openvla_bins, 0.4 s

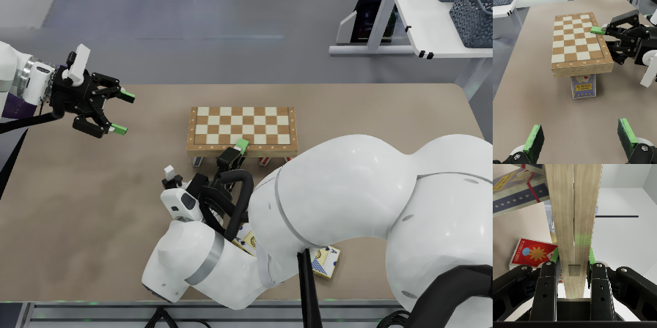R -10 -34 823, 42 -77 49, 0 -54 -84, 29. L -255 -107 831, 86 30 40, -4 84 -54, 88. Camera 778, 0 -54 -84

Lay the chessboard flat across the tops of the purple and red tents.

129 129 128 128 126 127 201 128 128 128 128 128 128 255
